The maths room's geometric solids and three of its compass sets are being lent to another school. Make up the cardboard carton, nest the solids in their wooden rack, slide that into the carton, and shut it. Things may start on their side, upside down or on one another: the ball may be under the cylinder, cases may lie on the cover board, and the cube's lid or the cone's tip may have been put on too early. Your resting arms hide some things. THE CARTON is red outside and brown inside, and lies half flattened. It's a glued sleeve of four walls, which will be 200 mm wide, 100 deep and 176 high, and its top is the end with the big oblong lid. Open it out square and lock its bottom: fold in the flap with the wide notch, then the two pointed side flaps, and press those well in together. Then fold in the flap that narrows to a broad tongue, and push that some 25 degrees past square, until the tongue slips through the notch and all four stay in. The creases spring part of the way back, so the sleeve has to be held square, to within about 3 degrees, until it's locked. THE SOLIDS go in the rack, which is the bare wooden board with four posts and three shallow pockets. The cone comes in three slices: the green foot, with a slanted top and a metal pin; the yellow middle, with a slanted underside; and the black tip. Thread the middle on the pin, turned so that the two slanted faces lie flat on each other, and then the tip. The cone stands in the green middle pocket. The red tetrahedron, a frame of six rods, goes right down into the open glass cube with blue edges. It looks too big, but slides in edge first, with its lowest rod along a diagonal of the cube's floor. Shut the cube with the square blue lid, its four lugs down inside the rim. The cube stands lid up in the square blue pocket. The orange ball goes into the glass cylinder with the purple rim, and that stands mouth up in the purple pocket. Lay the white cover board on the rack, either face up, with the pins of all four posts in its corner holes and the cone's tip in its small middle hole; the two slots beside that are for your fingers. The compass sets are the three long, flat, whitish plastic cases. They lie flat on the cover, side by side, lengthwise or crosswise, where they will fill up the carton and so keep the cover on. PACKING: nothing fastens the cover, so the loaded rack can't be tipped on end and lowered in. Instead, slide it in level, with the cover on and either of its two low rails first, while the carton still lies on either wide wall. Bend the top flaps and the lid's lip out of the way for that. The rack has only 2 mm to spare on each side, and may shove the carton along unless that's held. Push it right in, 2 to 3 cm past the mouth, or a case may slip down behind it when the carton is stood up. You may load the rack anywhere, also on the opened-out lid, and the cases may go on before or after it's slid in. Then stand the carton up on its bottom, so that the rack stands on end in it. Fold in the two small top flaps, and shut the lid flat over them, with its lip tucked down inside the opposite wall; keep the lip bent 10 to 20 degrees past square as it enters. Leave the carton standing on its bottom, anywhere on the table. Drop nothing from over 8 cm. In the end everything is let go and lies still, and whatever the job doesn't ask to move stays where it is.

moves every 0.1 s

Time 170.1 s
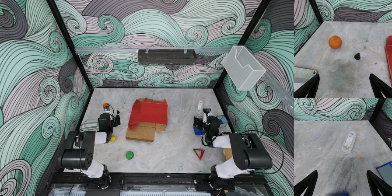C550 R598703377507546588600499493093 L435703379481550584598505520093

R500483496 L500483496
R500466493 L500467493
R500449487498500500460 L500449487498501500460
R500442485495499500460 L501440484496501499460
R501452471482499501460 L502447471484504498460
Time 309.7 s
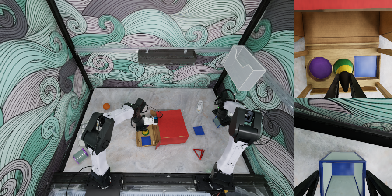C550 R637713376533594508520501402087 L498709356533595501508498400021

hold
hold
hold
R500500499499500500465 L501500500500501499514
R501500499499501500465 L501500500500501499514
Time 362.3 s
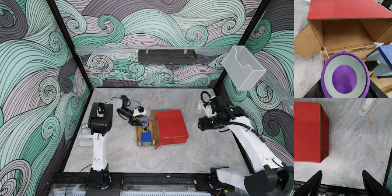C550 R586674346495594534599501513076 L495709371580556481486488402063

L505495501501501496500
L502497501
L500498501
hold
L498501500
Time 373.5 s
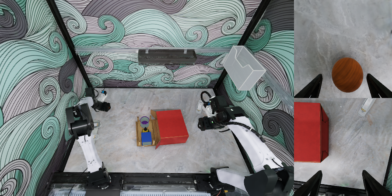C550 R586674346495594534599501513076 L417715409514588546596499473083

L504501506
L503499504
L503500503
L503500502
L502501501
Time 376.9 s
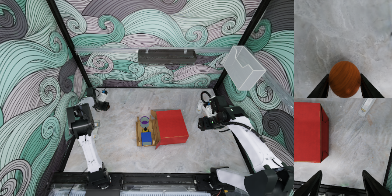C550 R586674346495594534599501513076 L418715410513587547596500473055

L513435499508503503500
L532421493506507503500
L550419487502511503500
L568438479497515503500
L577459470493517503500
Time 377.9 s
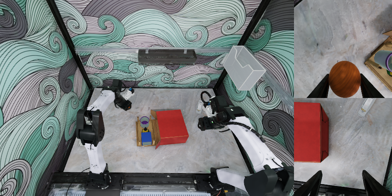C550 R586674346495594534599501513076 L469692391522593529577502437055

L555489459494514507500
L541488466496511506500
L532488472497508505500
L532492473499508505500
L536495473499509505500
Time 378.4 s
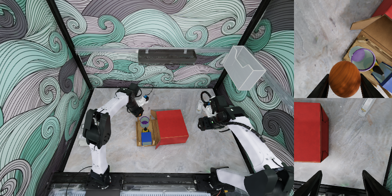C550 R586674346495594534599501513076 L487694378518597518565501424055

L533500476499509504500
L525505479498507504500
L510515488496503505500
L499524493493500506500
L495523496493499505500
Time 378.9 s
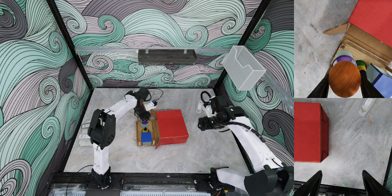C550 R586674346495594534599501513076 L497696372517598514557502418055

L495515496495499504500
L497503497
L497498498
L497498498
L497498498
L498498498
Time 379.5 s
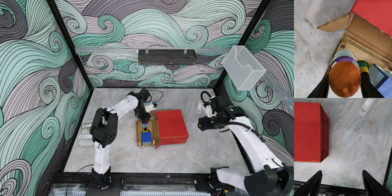C550 R586674346495594534599501513076 L496701372514599510558501419055

L499498499
L499498500
L500498501
L500498501
L501498501
L501498501
L501498501
L501498501
L501498501
L501498501
L501498501
L501498501
L500498501
L500498501
L500498501
L501498501
L501498501
L501498501
L500501501
L500504501500499500500
L500507500500498500500
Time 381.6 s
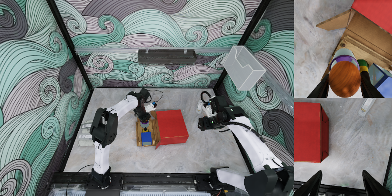C550 R586674346495594534599501513076 L496701371513599510559500419055

L499510499
L499510498
L499510497
L498509496
L498508496
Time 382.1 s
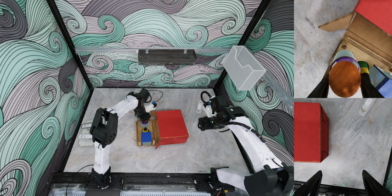C550 R586674346495594534599501513076 L496701372514598511560501420055

L498508496
L498508496
L498507496
L499504498
L500502499
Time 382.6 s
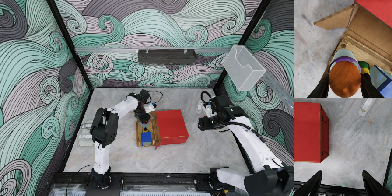C550 R586674346495594534599501513076 L496703371513599510560500420055

hold
hold
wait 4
L499501499499500501514
L499501499499499501514
L499501500499499501510
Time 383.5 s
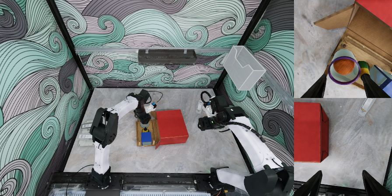C550 R586674346495594534599501513076 L496703371513599510560500420068

hold
hold
hold
hold
hold
L501487502503500498500
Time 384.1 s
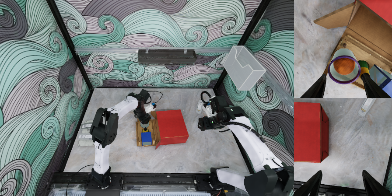C550 R586674346495594534599501513076 L495703371513599510561500420068

L502473502507500496500
L494464503508494495500
L486455504510488494500
L468465505506475495500
L452483505501464497500
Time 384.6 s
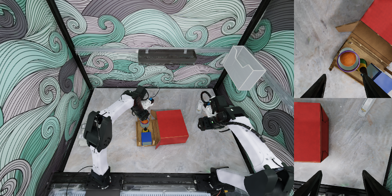C550 R586674346495594534599501513076 L493692373516597519567503426068

L441500503496456499500
L439508500493453499500
L441506499495452499500
L442501499497451498500
L441499498498450498500
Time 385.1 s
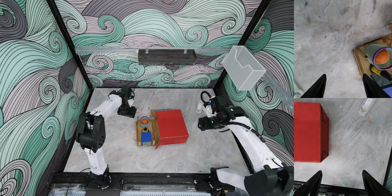C550 R586674346495594534599501513076 L468695375505598517598498481068

L441499497499450499500
L441501495498450499500
L441502493498451500500
L441502492499451500500
L441504490499451500500
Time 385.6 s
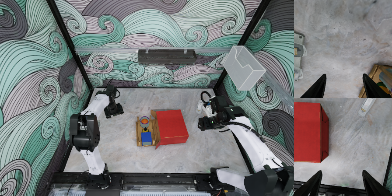C550 R586674346495594534599501513076 L445696376496599515590497543068

L442505488498450501500
L442505487498450501500
L443506486498450502500
L442508487498451502500
L442509487498451502500
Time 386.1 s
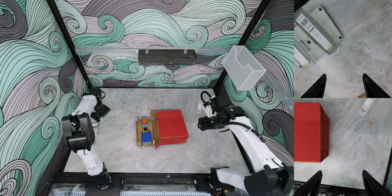C550 R586674346495594534599501513076 L422698373489599509547497588068

L442508488498451502500
L446507487499452503500
L449506486498454504500
L462515487498466503500
L473523490498476503500
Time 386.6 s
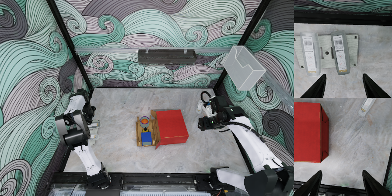C550 R586674346495594534599501513076 L402701370485599502494497600068

L486521492498487502500
L493516495498493502500
L496510495498497502500
L496507495498498502500
L496507494497499502500
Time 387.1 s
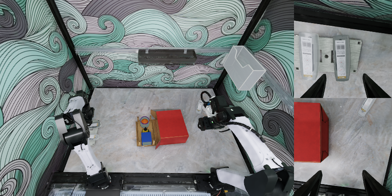C550 R586674346495594534599501513076 L400704370484599501486497599068

L497507493497499501500
L497506494497499501500
L498505495
L498503497
hold
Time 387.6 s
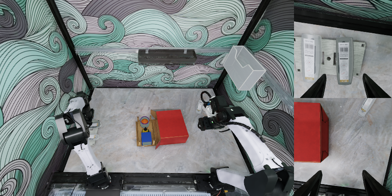C550 R586674346495594534599501513076 L400706368483599498486499599068

hold
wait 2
L500509501
L499519502
L498525502
L497525503
